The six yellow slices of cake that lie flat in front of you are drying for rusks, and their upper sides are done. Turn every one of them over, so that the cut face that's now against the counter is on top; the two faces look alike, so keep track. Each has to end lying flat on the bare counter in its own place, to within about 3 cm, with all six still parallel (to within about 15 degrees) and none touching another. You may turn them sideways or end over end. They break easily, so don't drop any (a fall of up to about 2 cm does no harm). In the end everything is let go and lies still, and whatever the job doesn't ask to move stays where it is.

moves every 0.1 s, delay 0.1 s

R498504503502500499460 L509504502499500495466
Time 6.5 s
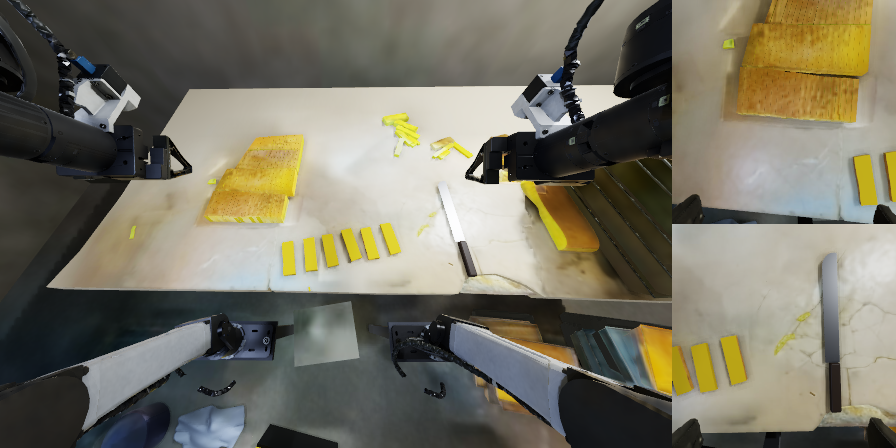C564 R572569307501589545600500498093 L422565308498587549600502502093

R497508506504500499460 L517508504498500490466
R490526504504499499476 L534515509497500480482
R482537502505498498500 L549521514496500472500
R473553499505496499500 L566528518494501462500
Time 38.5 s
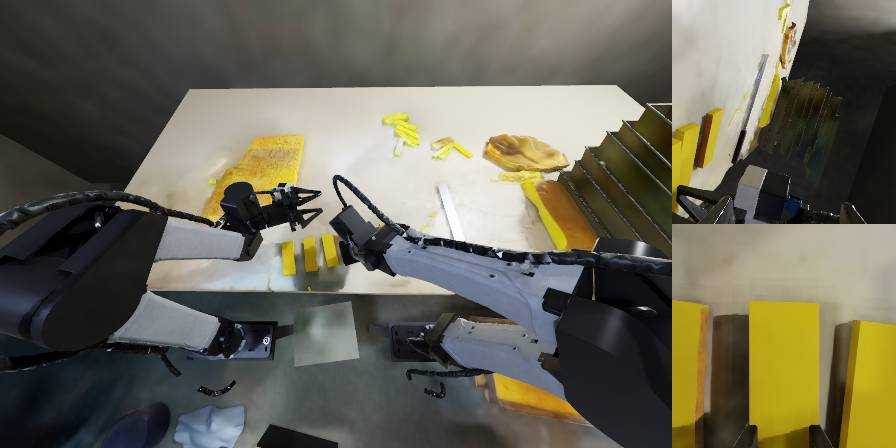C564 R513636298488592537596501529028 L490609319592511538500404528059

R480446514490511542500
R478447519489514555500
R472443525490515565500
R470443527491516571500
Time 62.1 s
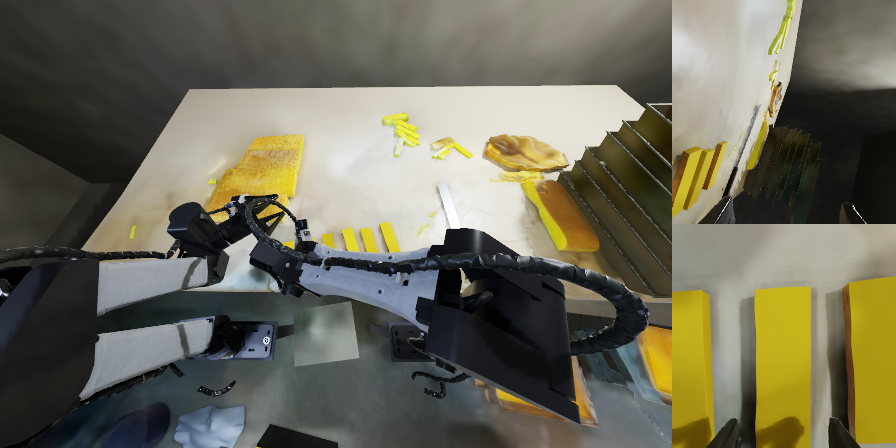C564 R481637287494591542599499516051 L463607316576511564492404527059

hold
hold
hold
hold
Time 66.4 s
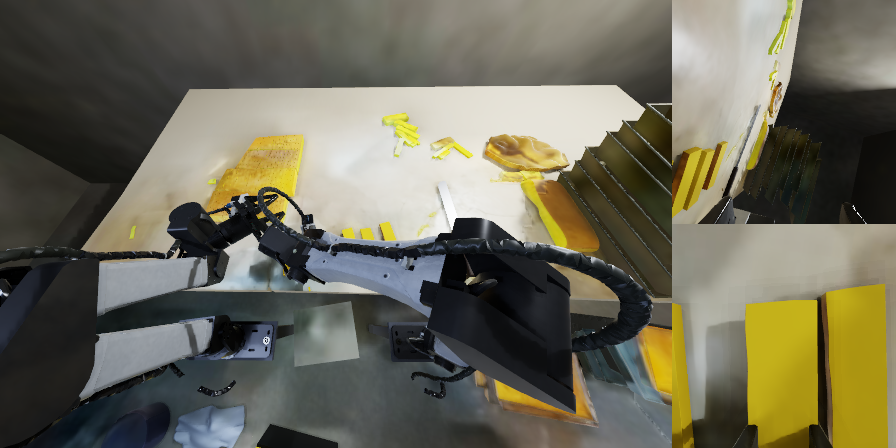C564 R484638290495593536599499515028 L463607316576511564492404527059

R482433536491504559500
R484435535489504567500
R484437534489503570500
R483434533490502573500
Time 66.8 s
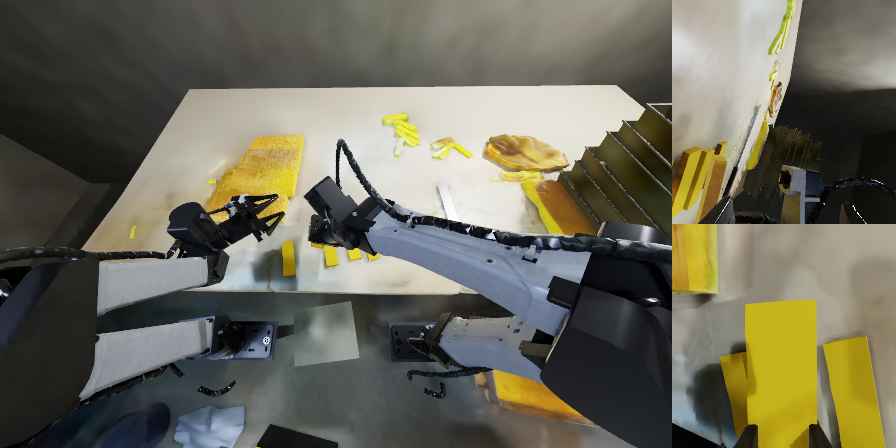C564 R487623301458586529590544500028 L463607316576511564492404527059

R482437528492501571500 L511498502502502500500
R484439523494500569500 L521497505504505500500
R485446517497499559500 L533499509503508499500
R488452514499499550500 L540502512502510499500
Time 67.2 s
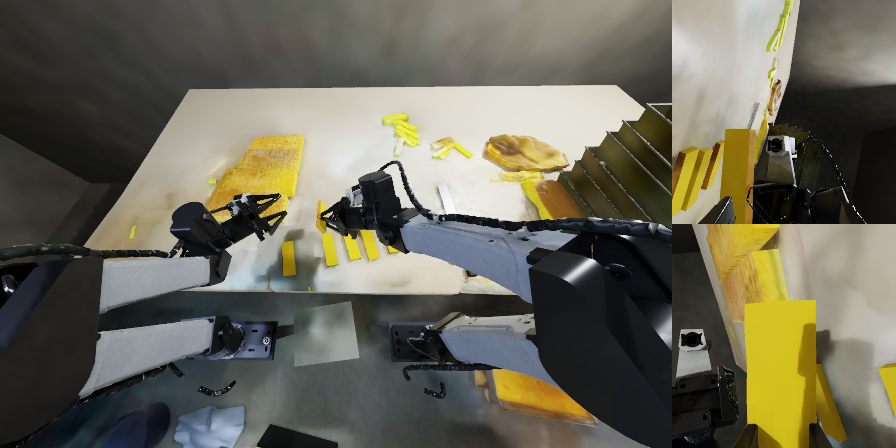C564 R489618311417548526542587474028 L466607317578510562493404525059

R491457512503500538500 L540502519501506499500
R495461513507501528500 L538501523
R495462510510500519500 L533502523
R495464507512499513500 L528503520500498499500
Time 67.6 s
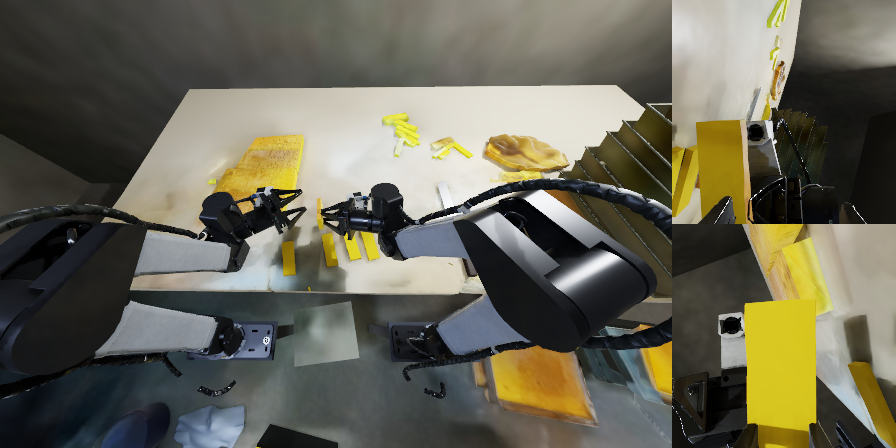C564 R488617314407526527515592464028 L478608320583510555494404526059

R496469504511498510500 L518506511499499500500
R497475503509498507500 L511509504497501501500
R497479502508498506500 L506508501
R497481501508498505500 L506508500
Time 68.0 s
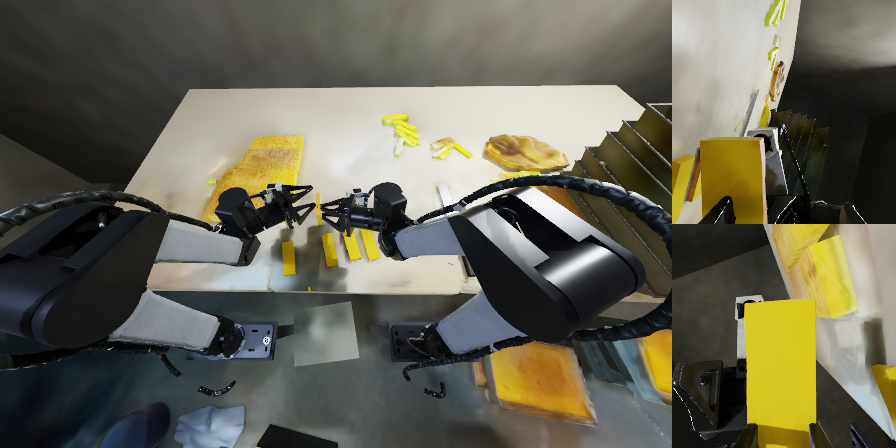C564 R487612315406518528508594467028 L484609324583509554494403526059

R497482501508498504500 L505508501
R497485501507499503500 L505508500
R498488501505499503500 L505508500498502501500
R498490500504499502500 L505509499497502501500
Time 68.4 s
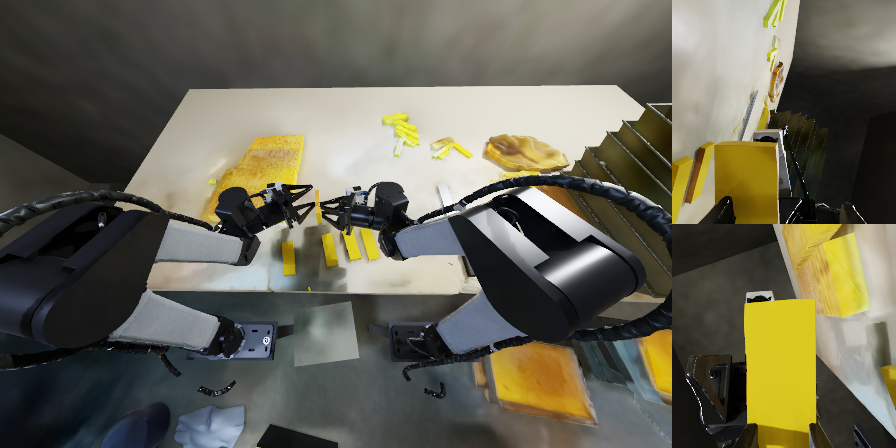C564 R487610316405515529506595470028 L484608325583509555494403525059

R499493500503499501500 L505508499497502501500
R498495500 L505507498
R499496501 L503504498
R500498502
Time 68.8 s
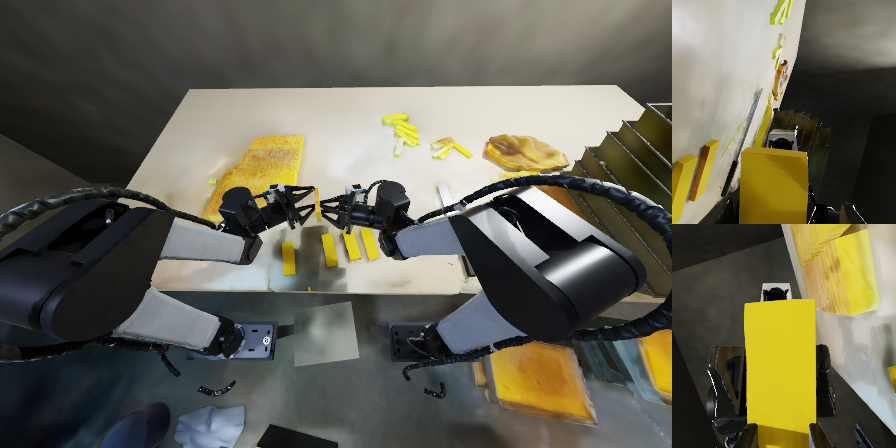C564 R487608315405512528504596472028 L486610324584511553495404528059

L498498501
L499497501
L499497501
L500497500
L500497500
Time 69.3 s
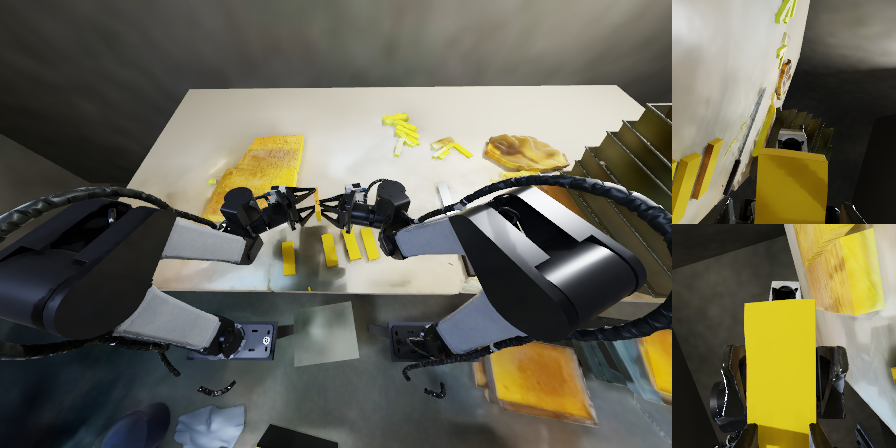C564 R487608316405512527504596473028 L486611324584512553496404529059

L500497500
L500497500
L500497500
L500497500
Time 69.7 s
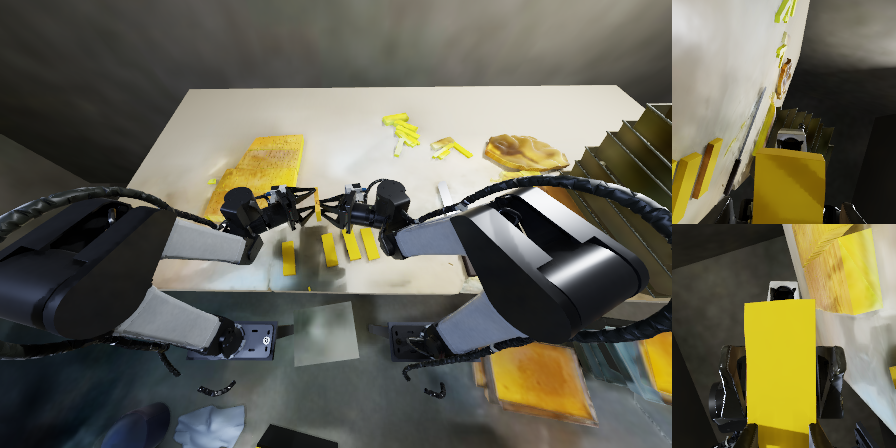C564 R487608315405512527505596473028 L486611324584512553496404529059

L500497500
L500498500
hold
hold
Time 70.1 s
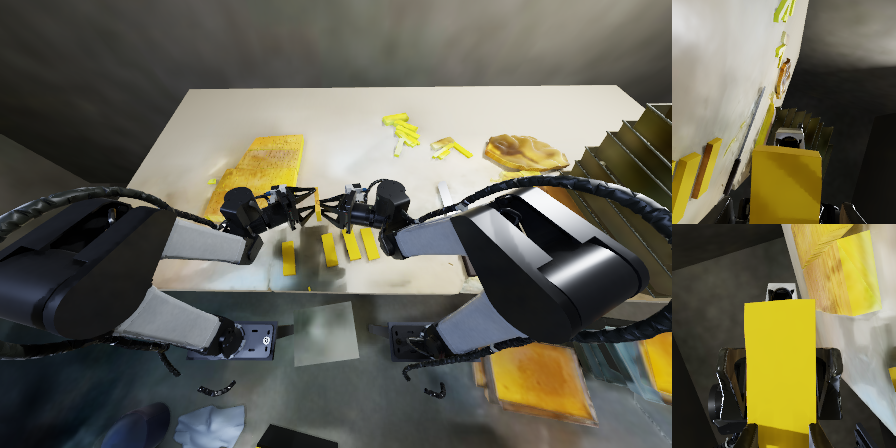C564 R487608316405513528505596473028 L486611324584512552496404528059

hold
hold
hold
L500500500500500500462
L500500500500500500462
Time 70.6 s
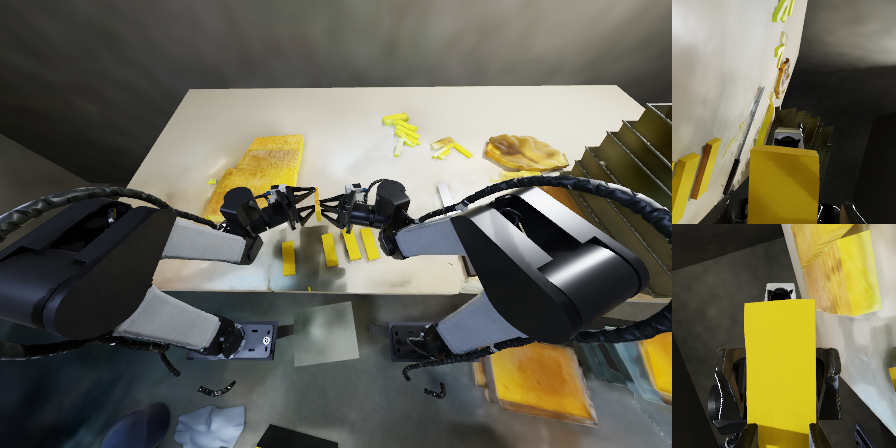C564 R487608316405513528505596473028 L486611324584512553496404528050

L500500500500500500479
L500499500500500500493
L500499500500500500493
L500500500500500499493
R500502499499500500533
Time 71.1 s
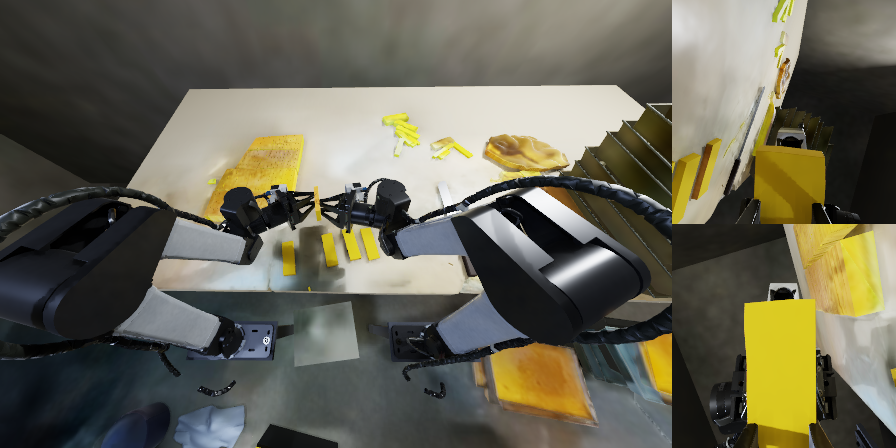C564 R487608316405512528504596474028 L486611324584512552496404528028

R499502498499499500533
R510502495499497499520
R522502494499495499500
R523504503498494499500 L498512495496500507490
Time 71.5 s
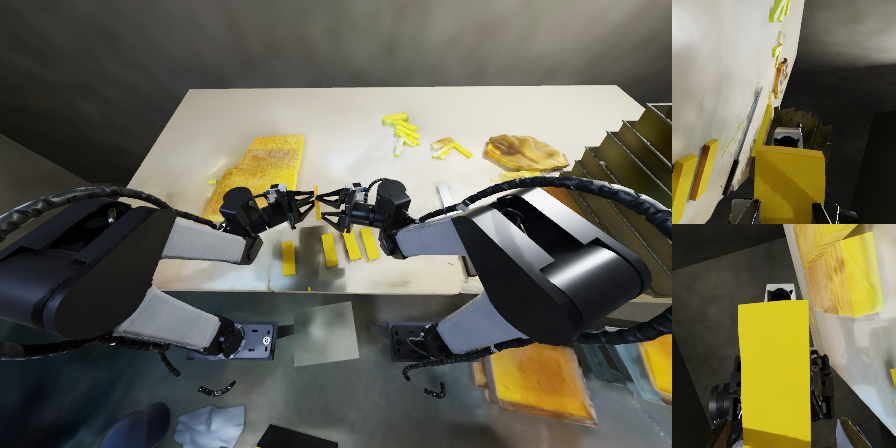C564 R488607316405512528505596474060 L486610324584510553495404527028

R520508513497493499500 L497522491493501515490
R510508512497493499500 L493528482493503530504
R505507510498494500500 L488528475494504541500
R503511500497495500500 L483531468496505554490
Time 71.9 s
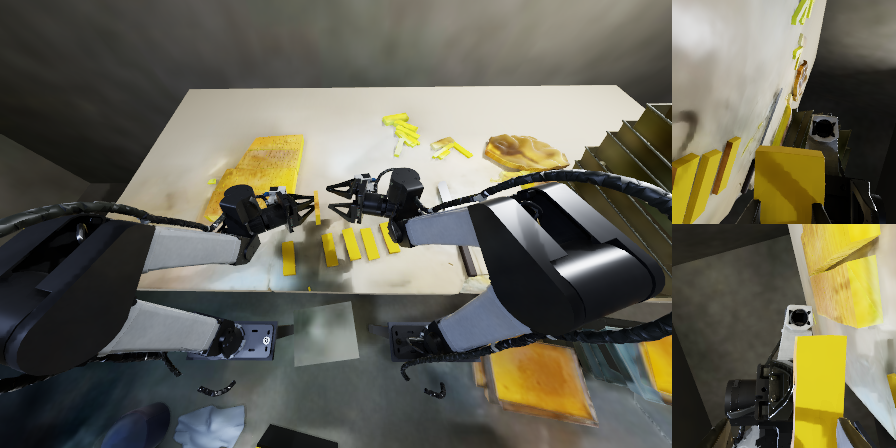C564 R494605322404511526505597476060 L485613322583524551509405530028

R501513497496496499500 L479541460495506564490
R500512497496497499500 L474554455492506571504
R500511498497498499500 L467558452492505575500
R500510498497498499500 L462559455493505575490
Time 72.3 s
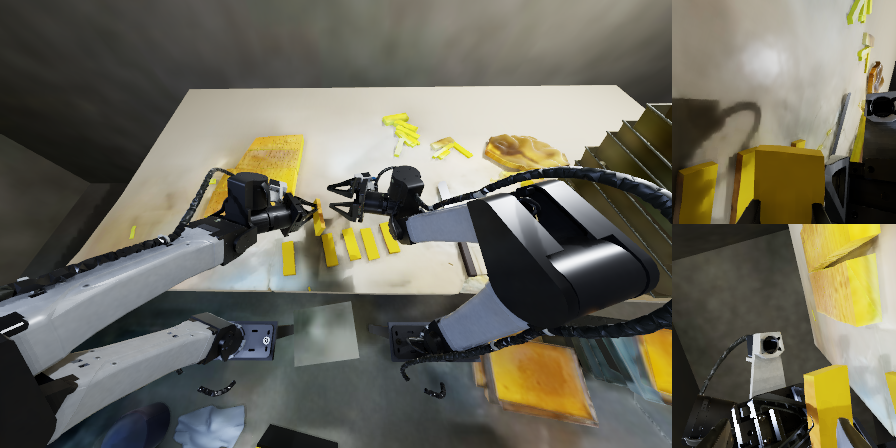C564 R494605322404511524505597476060 L486616314564560547556421524028

R500510498497498499500 L459555459495504574490
R500509499497498500500 L461550468497503566504
R501507499 L463546475498502558500
R501503500 L465538483499501544490
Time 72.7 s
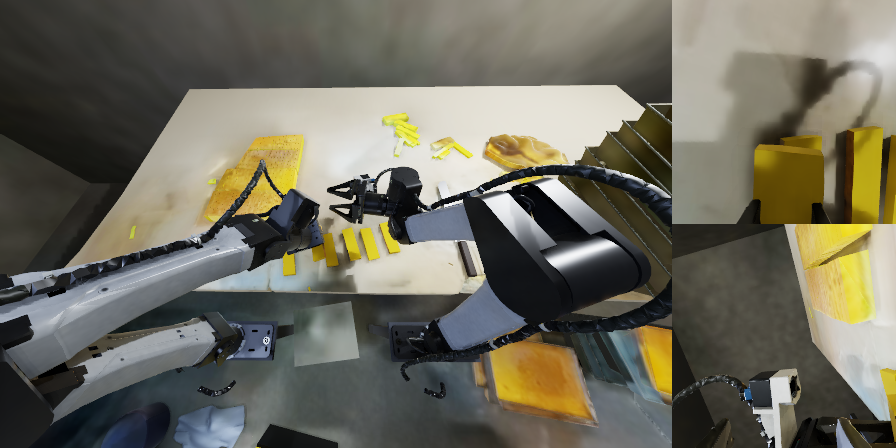C564 R494607321403512522506596474060 L484631301521590539593469519028

L469530488501500533490
R500498500 L479516498503498519504
R500498500 L487507505505497510500
R500498500 L490502505504497506490
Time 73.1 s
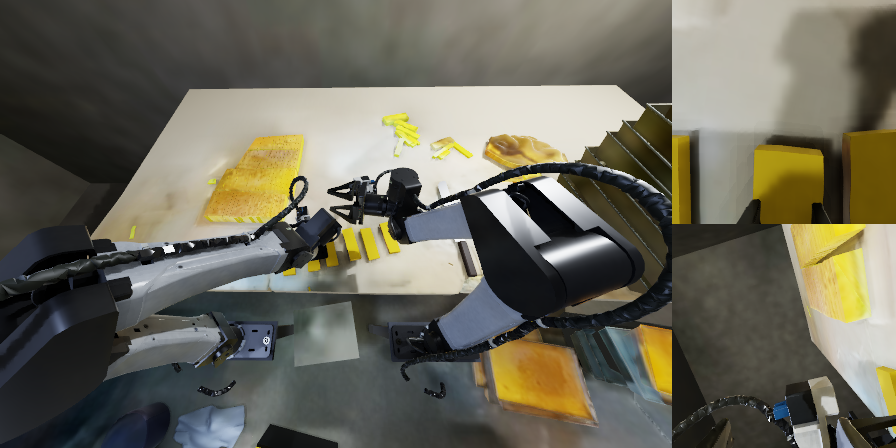C564 R495608321403512521506596473060 L480640298499593537599494516028

L489502502503497506490
L487503499501497507504
L485504497500498508500
L485504496500498508490
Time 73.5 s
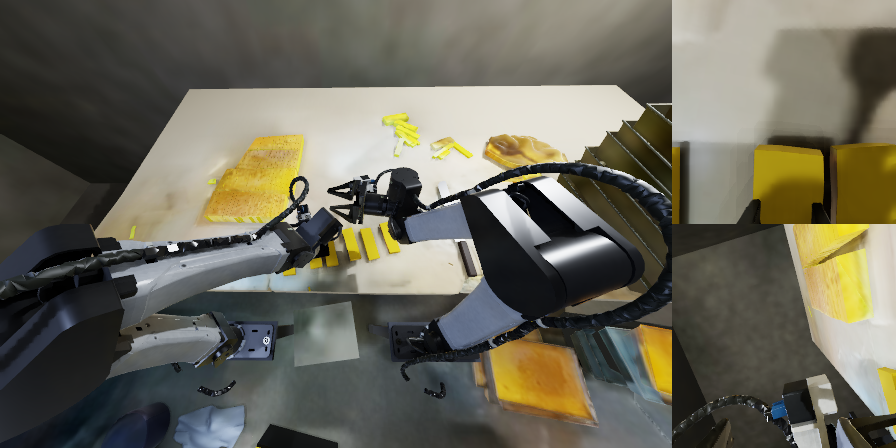C564 R494608321403512522506596474060 L482640300500591541598492517028

L485504496500498508490
L486504495499498508504
L488504495498499506500
L491503495498500504490
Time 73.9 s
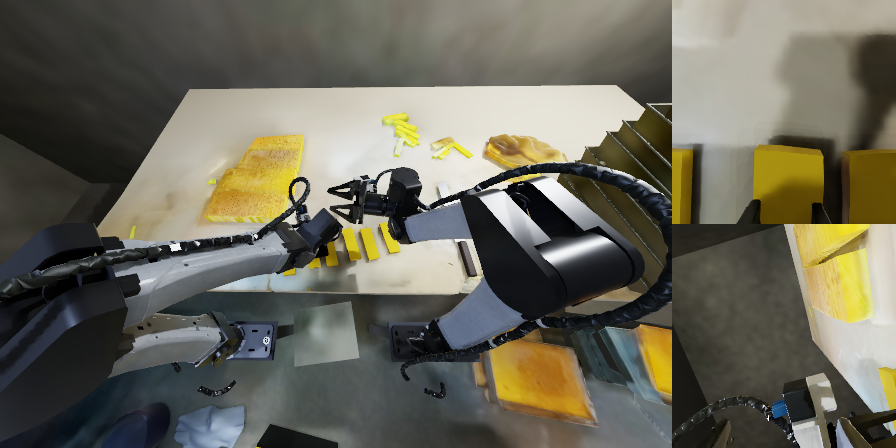C564 R494608321403511522505596474060 L479640300496591542598496519028

L495501497
L498501498500500501504
hold
L501499500500500500490
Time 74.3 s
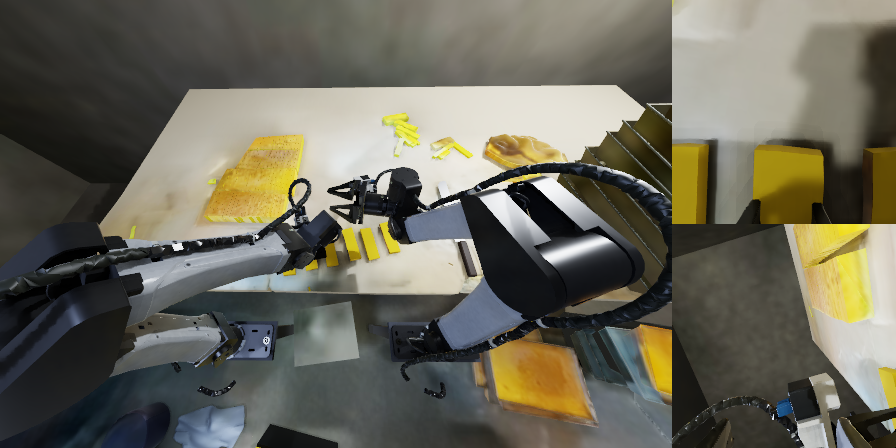C564 R494608321403511522505596474060 L478641299493591540598499519028

hold
L501499500500500499504
L502499501
L502499501500500499490
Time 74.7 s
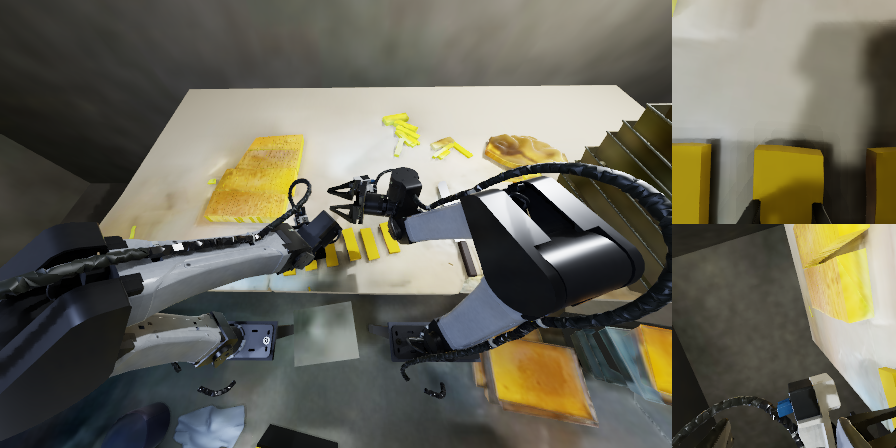C564 R494608321403511522505596474060 L477641299492591540598500519028

L502502501
L503505501500500499504
L503505501
L502505501500500499490
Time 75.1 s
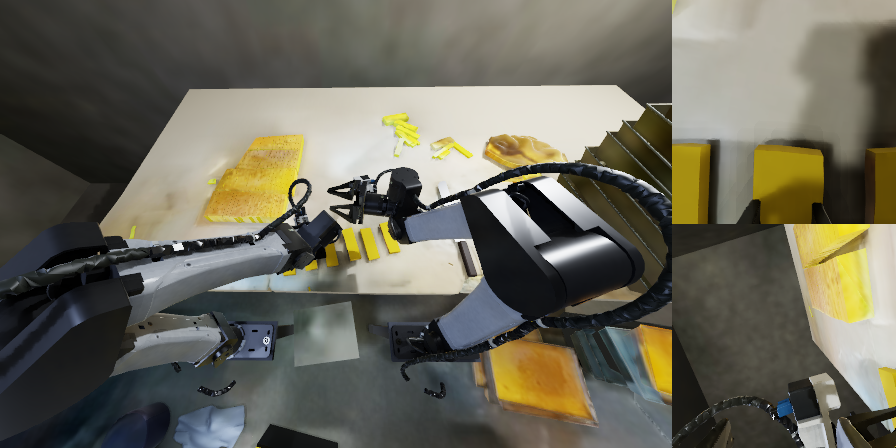C564 R494608321403511522505596474060 L478641299492591540598500519028

L505503503502500498514
L508501506503501496511
L507497505502500496520
L505494504502500497512
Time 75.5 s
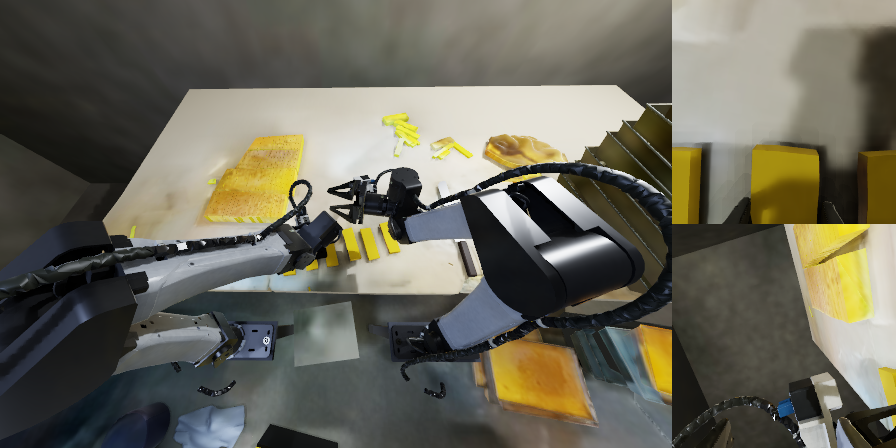C564 R494608321403511522505596474060 L479641300494591542598498519041

L500485499499500500507
L496476496498500501500
L493464492
L492457489
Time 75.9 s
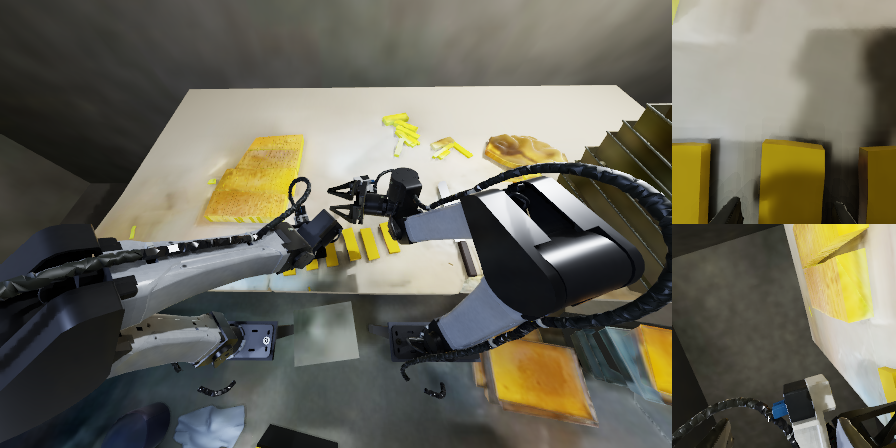C564 R494608321403511522506596474060 L478638299493591541598499519050

L480471477500499499500
L471487465
L464508460499499500500
L463521462
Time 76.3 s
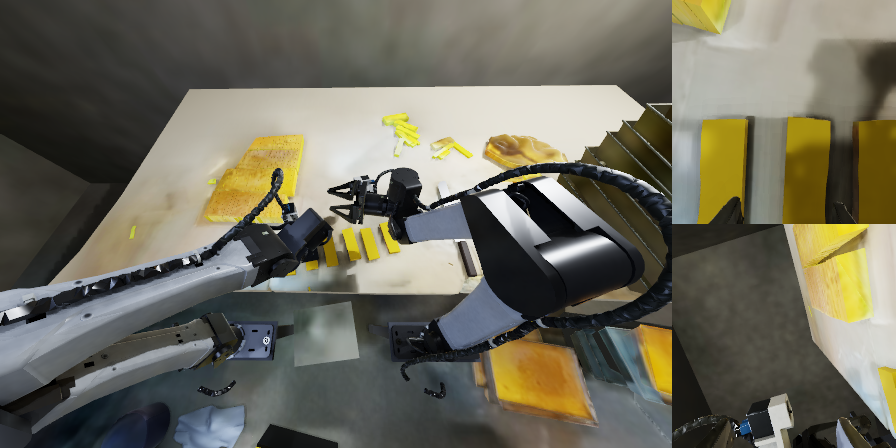C564 R494608321403511522506596473060 L473629293496590543598495519050

L473522476498499502500
L485517489499500502500
L497507499
L501502503
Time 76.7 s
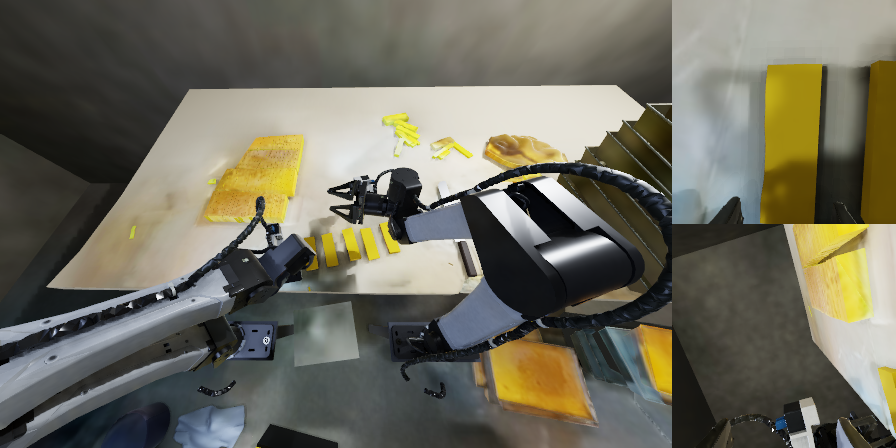C564 R494608321403511522506596473060 L463636283492592540598500519050

L502500503
L501500502
hold
hold
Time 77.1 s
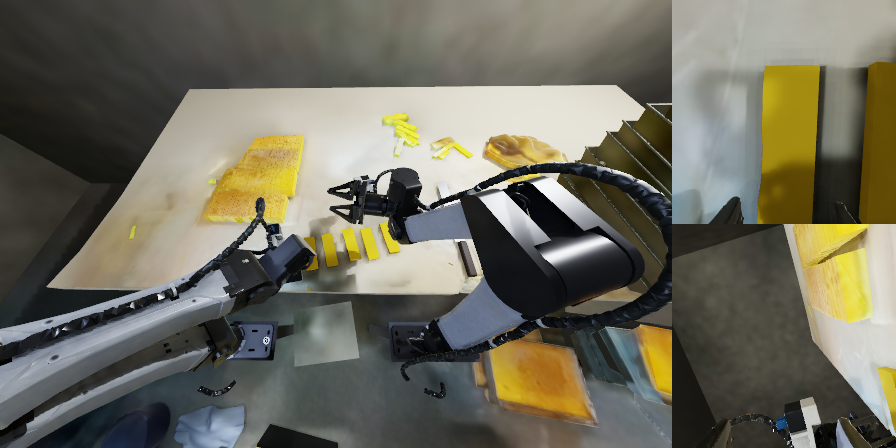C564 R494608321403511522506596473060 L464636283493591540598499519050

hold
hold
hold
hold
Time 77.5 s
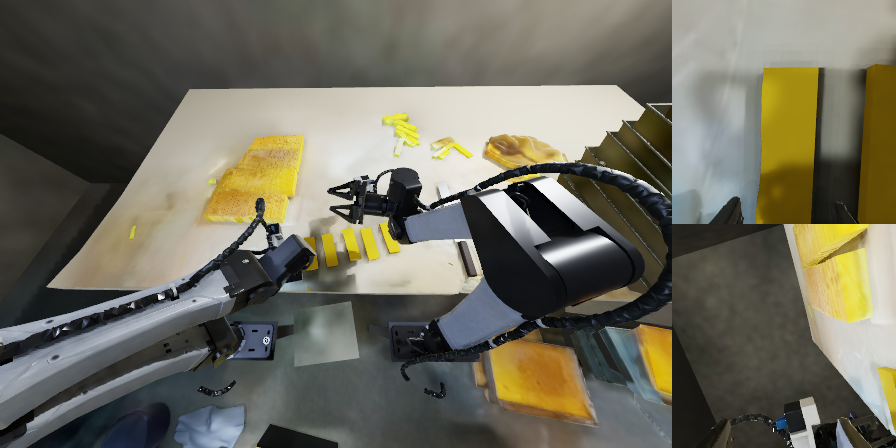C564 R494608321403511522506596473060 L464636284493591541598499519050

L502509505500502500500
L504518511500504499500
L503521510499504499500
L503517509499503498500
L505507507500501497500
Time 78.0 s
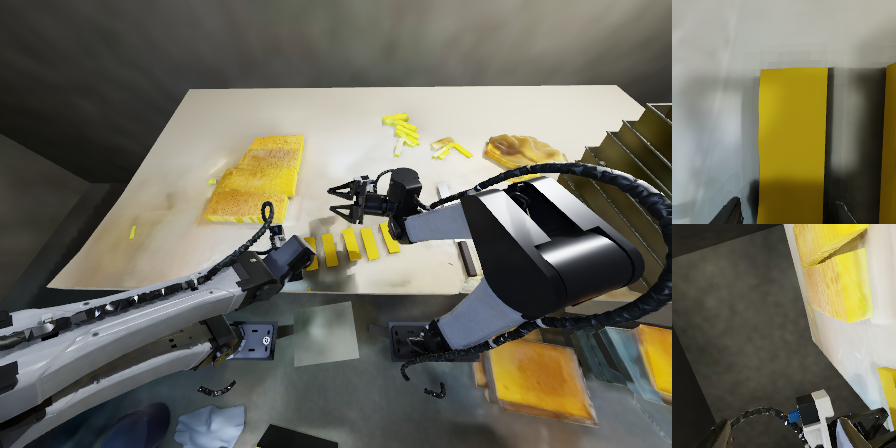C564 R494608321403511522506596473060 L463642285491591540598502517050

L504502506501499497500
L502501503
L501501502
hold
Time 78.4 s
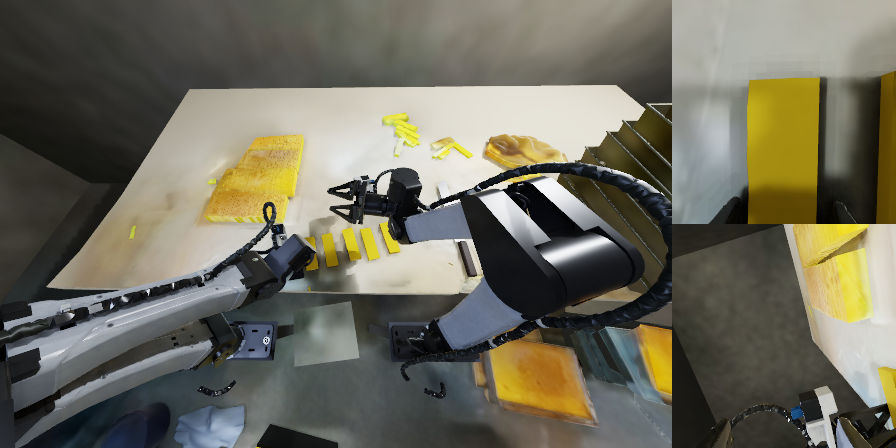C564 R494608321403511522506596473060 L464643287493591542599500517050

hold
hold
hold
hold
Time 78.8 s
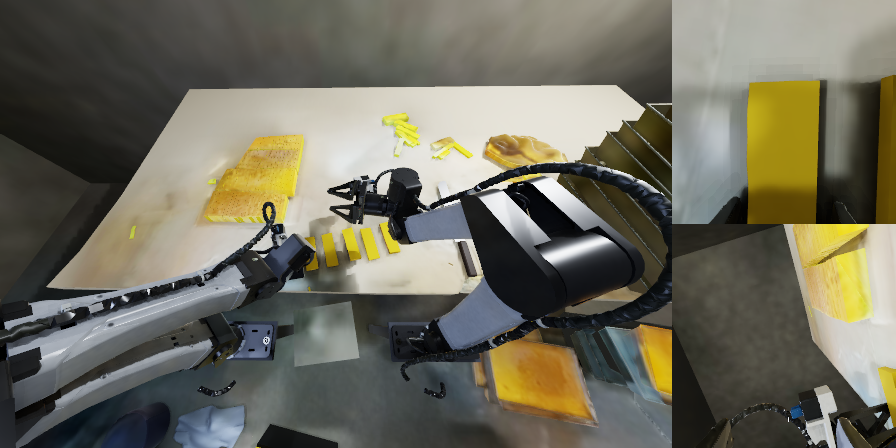C564 R495608321403512522506596473060 L464643287493591542598500518050

L501501499499500499471
L501501499499501499471
L501500499499501499483
L501500499499501499493
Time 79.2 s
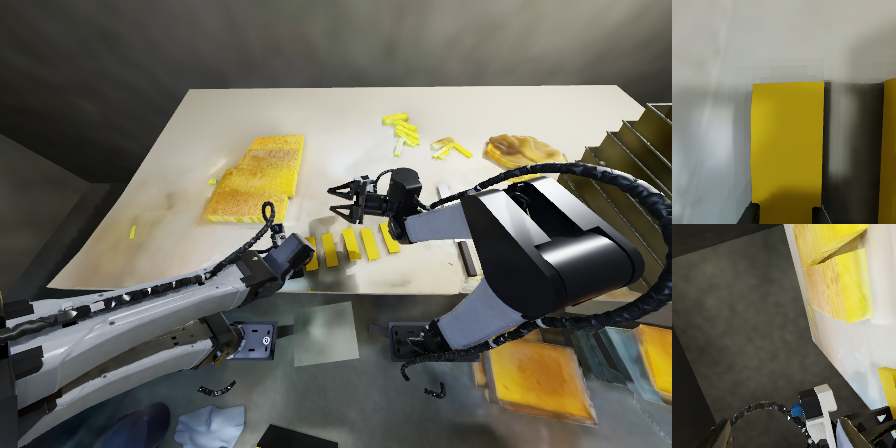C564 R495608321403512522506596473060 L463643287493591541598499518028

L501500499499501500493
L501500499499501500493
L499486497497501501490
L497471495496501503490
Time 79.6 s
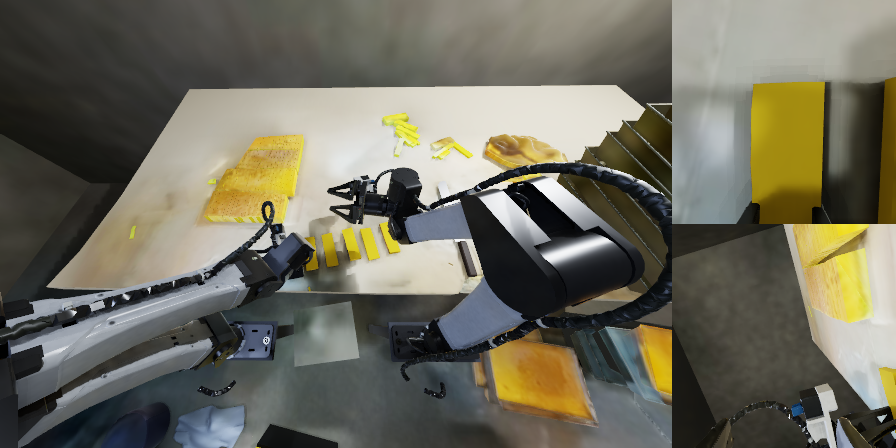C564 R495608321403512522506596473060 L463643287493591541598499518028

L505456505497501495504
L512448515499500488500
L520446527502498473490
L527448532504497461490
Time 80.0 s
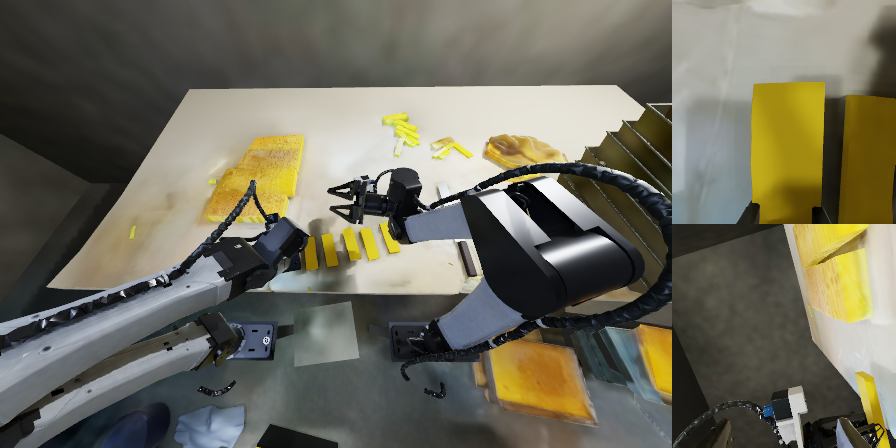C564 R495608321403512522506596473060 L465631290500592539598491519028

L531448538506495447504
L537444545510494436500
L538443547512494431490
L536446544512495429490
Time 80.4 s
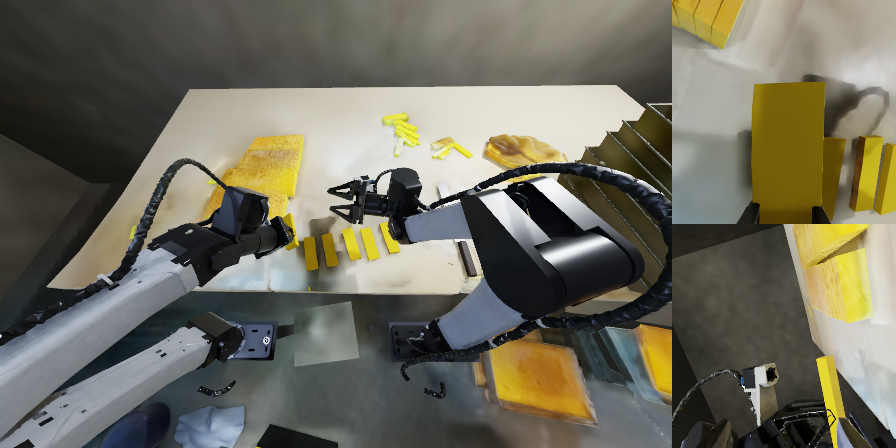C564 R495608321403512522506596473060 L468621300531584545584454529028

R493500501 L533449535512496431504
R486502501500498499500 L528448531514497433500
R479502504 L523451524514498442490
R472503506500496499500 L518451522515497449490
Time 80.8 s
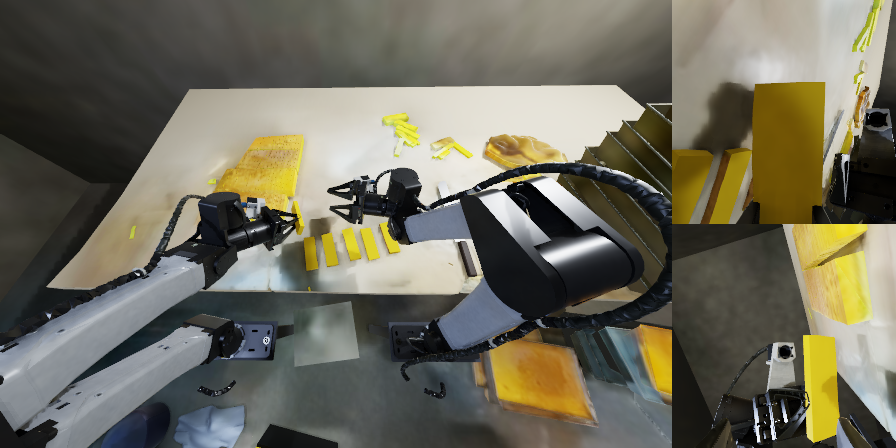C564 R494608322403512522506596473060 L473617309566552555536414537028

R463504510500498500500 L513458518514497461490
R459504512500500501500 L508467513512498471504
R460503511 L505467509513499480500
R464499510502501502500 L504463507514500487490
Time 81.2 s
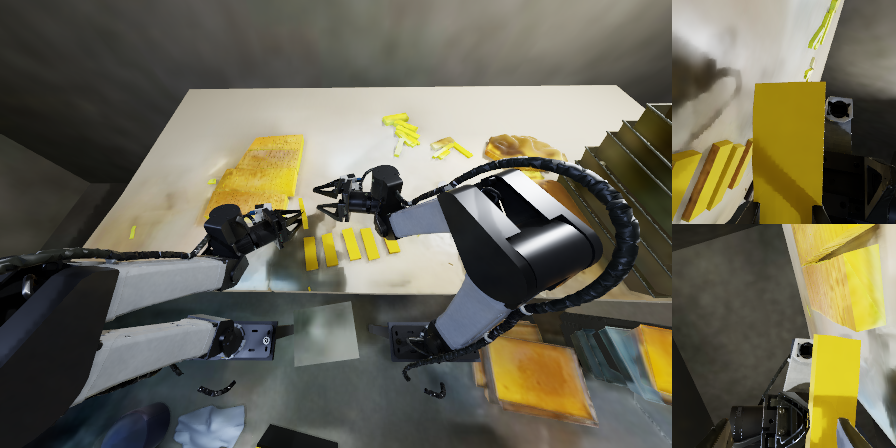C564 R485609323403513519507596474060 L477617313576527560502408539028

R476499507502500502500 L504464506514501492490
R484502503501498501500 L503473504510501495490
R491503501 L502480502507501496504
R493501501 L502482502507501497500
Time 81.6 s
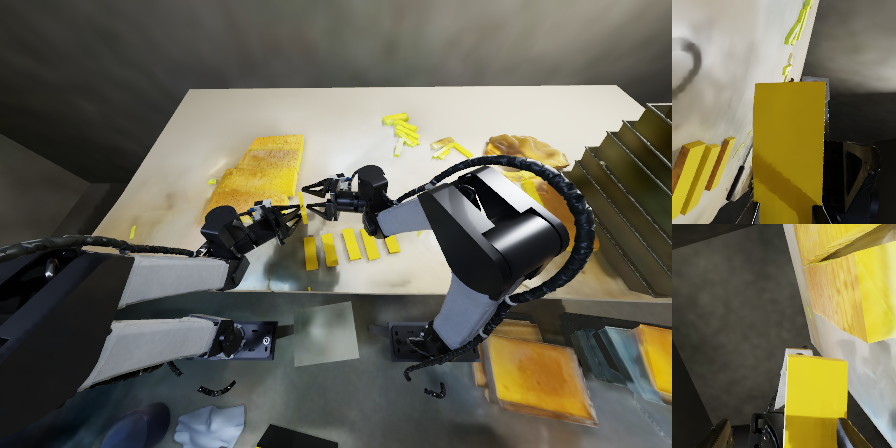C564 R477610324403513519507596474060 L477612315577517562494406532028

R493501501 L502484502507501497490
R493500501 L502487501505501498490
R493501501 L501492501504501499490
R493501500 L500496501502500500504
